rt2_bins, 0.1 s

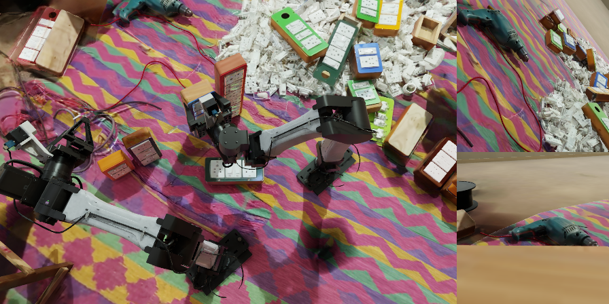R 349 -4 235, 98 -19 1, -19 -98 0, 81. L 430 294 342, 67 -71 -23, -41 -61 68, 93. Camera -26 212 1073, 24 -20 -95, -65 -76 0

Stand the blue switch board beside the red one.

0 128 128 126 128 127 129 149 128 128 128 128 128 128 0
